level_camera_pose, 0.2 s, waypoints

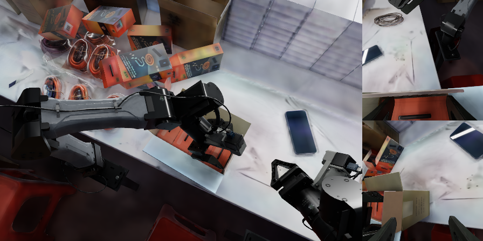R 246 552 82, -9 70 71, 75 52 -42, 71. L 118 601 135, 68 58 -45, -55 -1 -83, 70. Camera 805, 0 93 36, 100 0 0
R562638271491570571575552458071 L530650284568558455445499417070

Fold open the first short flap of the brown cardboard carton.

R562638271491570571575552458070 L537648282570558458449499414070
